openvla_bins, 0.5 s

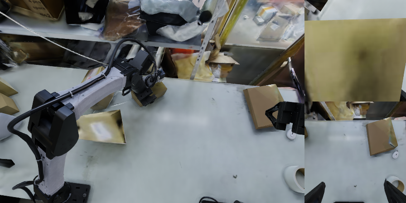R 350 35 406, 5 -7 100, 99 11 -4, 92. L -27 -37 721, 28 25 93, 52 77 -36, 92. Camera 700, 0 -42 -91

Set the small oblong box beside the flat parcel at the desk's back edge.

128 128 128 128 128 128 255 129 128 129 129 130 131 214
